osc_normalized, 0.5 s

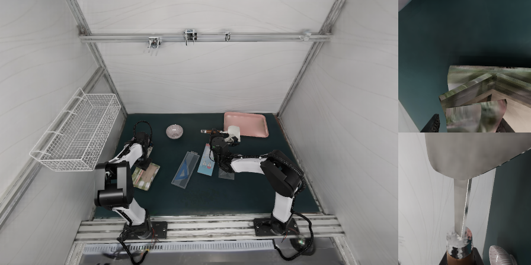R 443 -37 180, 99 5 -15, -15 0 -99, 18. L 305 377 60, 12 31 -94, -32 -88 -33, 53. Camera -136 63 877, 64 -2 -77, -2 -100 0

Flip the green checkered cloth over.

[0.001, 0.001, 0.005, 0.004, -0.004, 0.000, 0.81, 0.012, 0.066, -0.032, 0.000, 0.000, 0.000, -0.16]
